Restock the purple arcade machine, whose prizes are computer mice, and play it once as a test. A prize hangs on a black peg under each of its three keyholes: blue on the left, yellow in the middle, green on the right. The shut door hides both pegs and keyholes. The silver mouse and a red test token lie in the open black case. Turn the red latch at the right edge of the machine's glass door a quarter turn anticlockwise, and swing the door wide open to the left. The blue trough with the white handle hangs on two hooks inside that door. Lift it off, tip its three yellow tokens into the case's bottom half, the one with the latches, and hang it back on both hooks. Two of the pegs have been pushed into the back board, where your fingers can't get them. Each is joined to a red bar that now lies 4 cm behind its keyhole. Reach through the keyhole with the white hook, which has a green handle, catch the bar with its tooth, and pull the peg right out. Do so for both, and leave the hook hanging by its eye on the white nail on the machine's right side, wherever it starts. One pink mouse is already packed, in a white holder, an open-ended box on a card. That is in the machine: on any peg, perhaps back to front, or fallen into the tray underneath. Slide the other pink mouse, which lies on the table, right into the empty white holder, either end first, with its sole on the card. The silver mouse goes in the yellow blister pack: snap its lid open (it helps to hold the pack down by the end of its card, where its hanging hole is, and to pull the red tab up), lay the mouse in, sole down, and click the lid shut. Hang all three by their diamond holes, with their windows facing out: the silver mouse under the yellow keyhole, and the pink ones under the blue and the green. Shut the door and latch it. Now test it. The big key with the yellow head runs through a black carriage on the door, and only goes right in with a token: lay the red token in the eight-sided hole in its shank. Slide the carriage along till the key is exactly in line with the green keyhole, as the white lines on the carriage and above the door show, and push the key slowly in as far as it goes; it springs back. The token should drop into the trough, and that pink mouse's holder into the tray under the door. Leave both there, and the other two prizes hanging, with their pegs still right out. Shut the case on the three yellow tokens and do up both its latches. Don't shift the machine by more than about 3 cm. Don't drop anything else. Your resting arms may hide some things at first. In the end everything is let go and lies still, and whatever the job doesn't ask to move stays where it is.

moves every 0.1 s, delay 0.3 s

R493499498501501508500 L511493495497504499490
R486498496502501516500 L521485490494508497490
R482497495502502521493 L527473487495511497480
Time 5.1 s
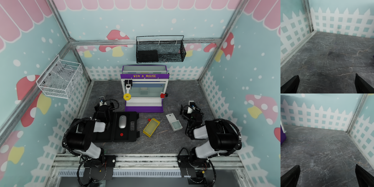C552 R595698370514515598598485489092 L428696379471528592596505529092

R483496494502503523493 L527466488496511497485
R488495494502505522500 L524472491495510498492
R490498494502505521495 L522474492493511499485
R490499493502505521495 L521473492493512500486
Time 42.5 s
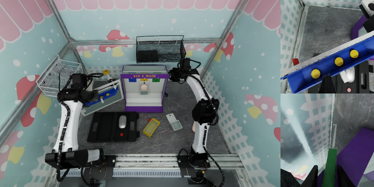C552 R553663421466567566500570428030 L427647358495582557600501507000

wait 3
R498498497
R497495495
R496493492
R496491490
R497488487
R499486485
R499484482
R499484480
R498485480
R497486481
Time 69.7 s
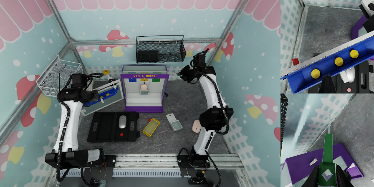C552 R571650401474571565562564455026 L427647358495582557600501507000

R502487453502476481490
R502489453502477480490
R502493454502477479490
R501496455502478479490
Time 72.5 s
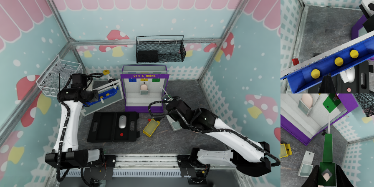C552 R550644339504550587566434535026 L427647358495582557600501507000

R490495514517509493490
R496494517515508493490
R496497519513508491490
R497501516511507491490
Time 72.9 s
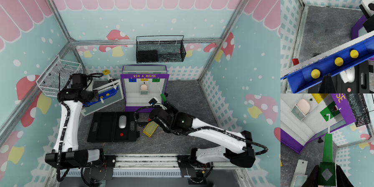C552 R541646343512534593559422521026 L427647358495582557600501507000

R501501515508506493490
R505501512506506495490
R507501511504506496490
R507503509503505496490
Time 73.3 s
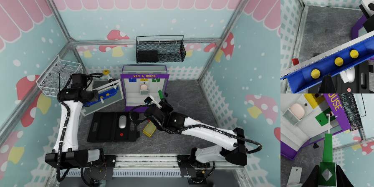C552 R537646348516526595553417513026 L427647358495582557600501507000

R506505508502504495490
R506505508502504496490
R505506507502504496490
R505507505501504497490
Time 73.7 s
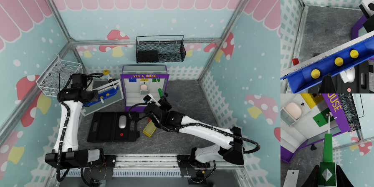C552 R538645352519524595552415511026 L427647358495582557600501507000

R505506502501503497490
R505505500501503498490
R505504499502503499490
R505504499502503499490
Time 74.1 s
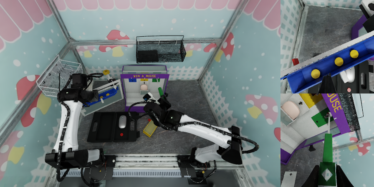C552 R538646354521523595550414510026 L427647358495582557600501507000

R505504499502503499490
R505504499501503499490
R505502499
R504501500
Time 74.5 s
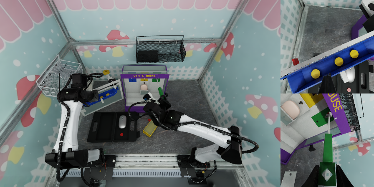C552 R538646354521523595550414510026 L427647358495582557600501507000

R503501500
R502501500
hold
hold
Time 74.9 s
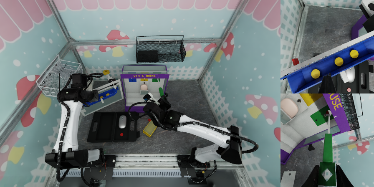C552 R539647353523522595549413508026 L427647358495582557600501507000

hold
hold
hold
hold
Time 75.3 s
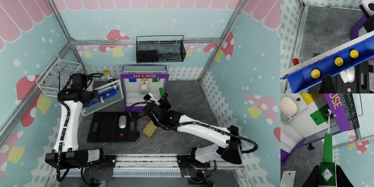C552 R539647353524522595549413508026 L427647358495582557600501507000

hold
R498499504501499501490
R497499507
R496499509501498502490
R495499507500497502490
R495501507499497502490
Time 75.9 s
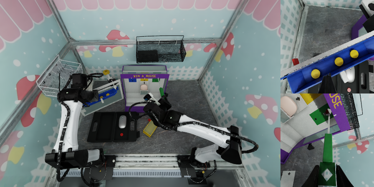C552 R539647354524522595549413507026 L427647358495582557600501507000

R496502507499498502490
R497503509
R496503507
R495502504499497501490
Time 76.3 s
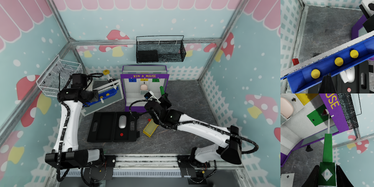C552 R540646356525521594551414505026 L427647358495582557600501507000

R493503502499497500490
R493503501498496500490
R494503501498497500490
R494502500499497501490
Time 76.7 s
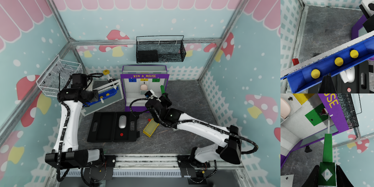C552 R541646358526521594552414505026 L427647358495582557600501507000

R495501500499497501490
R496501500
R498501500
hold
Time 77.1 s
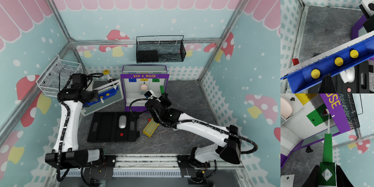C552 R540647358524522594552415506026 L427647358495582557600501507000

hold
hold
hold
R501498499
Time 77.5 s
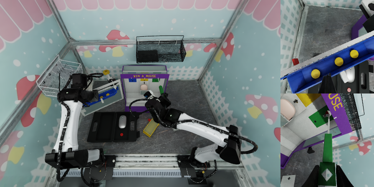C552 R539647358523523595552415508026 L427647358495582557600501507000

R501498499
R501498500
R501498500
R501498500
R501498499
R501498500
hold
R501498500
hold
hold
hold
hold
R500498500
R500498501
R500498502
R500498501
R500498501
R500498501
R500498501
R500498501
R500498501
R500498501
R499498501
R499498501
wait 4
R498500503
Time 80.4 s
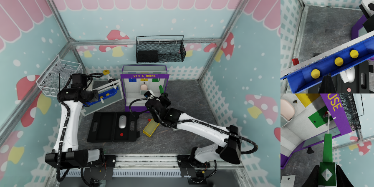C552 R539647359523522595552415508026 L427647358495582557600501507000

R498500506501500500490
R497500508
R496502507
R495503508
R500500500
R500500500500500500490
hold
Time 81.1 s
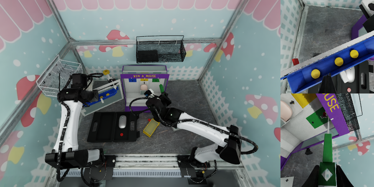C552 R540645359524521595551414506026 L427647358495582557600501507000

hold
R500502498
R500503495500500501490
R500504494
R499505493
R499506493500500502490
R499507495
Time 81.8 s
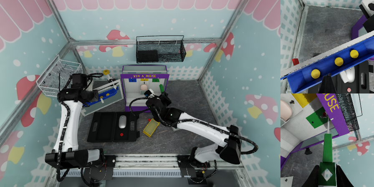C552 R540645359524521595551414506026 L427647358495582557600501507000

R500509497
R501509498
R501509498
R501509497
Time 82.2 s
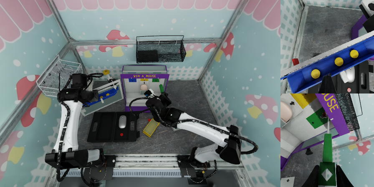C552 R540646359523521595553415506026 L427647358495582557600501507000

R501509497
R501509497
R501507498
R500504498
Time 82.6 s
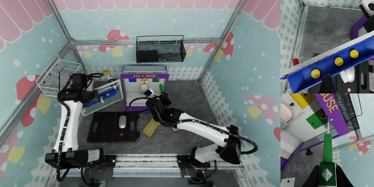C552 R539646359523521595553416506026 L427647358495582557600501507000

R500501498
hold
hold
hold
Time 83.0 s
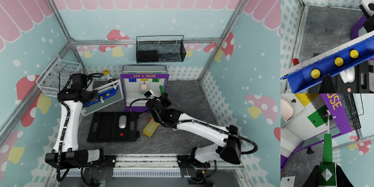C552 R540648359524522595552415506026 L427647358495582557600501507000

hold
hold
hold
hold
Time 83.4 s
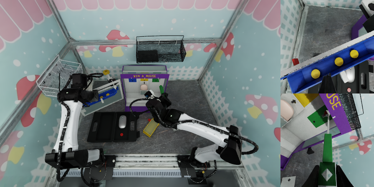C552 R540647359523521595553416506026 L427647358495582557600501507000

R499501503
R498500506
R496499508
R496499509
R495500511500499499490
R493500513
R494501514
R494501515
R494500515
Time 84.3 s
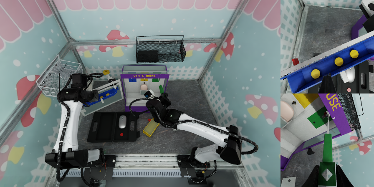C552 R539647359523521595554416506026 L427647358495582557600501507000

R494499515
R494497515
R494494515
R494492515
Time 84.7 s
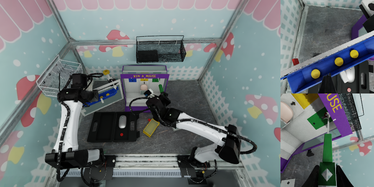C552 R539648361523521595553415506026 L427647358495582557600501507000

R494492515
R493493516
R493494516
R493494517
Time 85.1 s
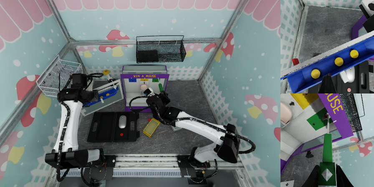C552 R539647364523521595553415506026 L427647358495582557600501507000

R494495517
R494495516
R494495516
R493495517
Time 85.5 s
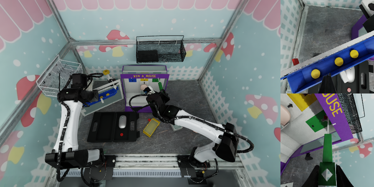C552 R539647366523522595552415506026 L427647358495582557600501507000

R493495517
R494495517
R494496517
R494495516
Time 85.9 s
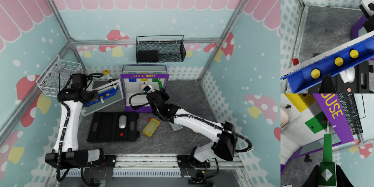C552 R539647369523522595552415507026 L427647358495582557600501507000

R494498514
R494501512501499501490
R495502510
R496506509
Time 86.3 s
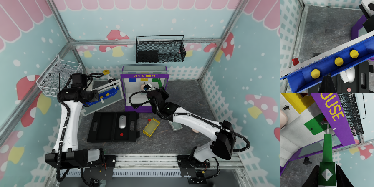C552 R538647371523522595552415507026 L427647358495582557600501507000

R497510509
R497513508
R497513508499499498490
R497510508
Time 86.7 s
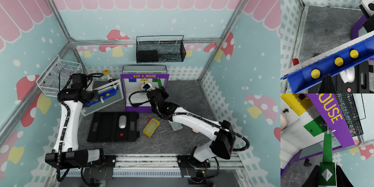C552 R538647372523521595554416505026 L427647358495582557600501507000

R497508508
R497507508
R497508507
R498507506
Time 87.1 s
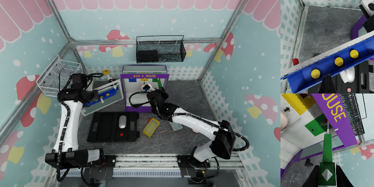C552 R538648372523520595554416505026 L427647358495582557600501507000

R498505504
R499501502
hold
hold
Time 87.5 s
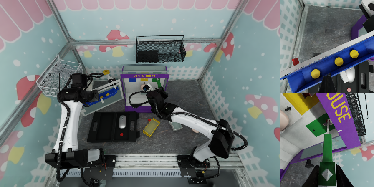C552 R537650374523521595553415506026 L427647358495582557600501507000

hold
R501500497
R502499494500501500490
R503498491
R504497489500502501490
R507496488500503501490
R507496487500503500490
R507496485500503500490
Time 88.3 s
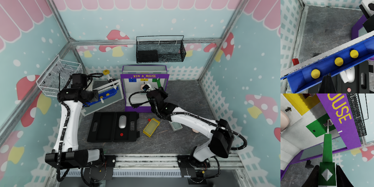C552 R537650374522521595553415506026 L427647358495582557600501507000

R507496484500503500490
R507497484
R508497483
R508497482499503499490
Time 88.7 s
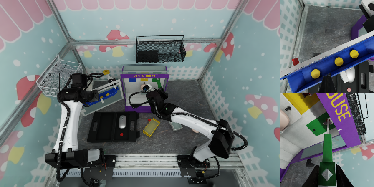C552 R537650372523521595554416505026 L427647358495582557600501507000

R508497483499503498490
R508498482499503498490
R509498482499503498490
R510498483499503497490
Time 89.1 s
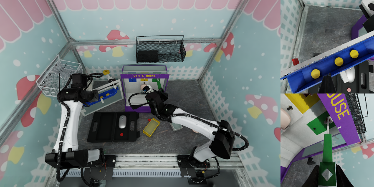C552 R537650370524521595555417505026 L427647358495582557600501507000

R510498483499503497490
R510498483499503497490
R511498483499503497490
R509501486498503496490
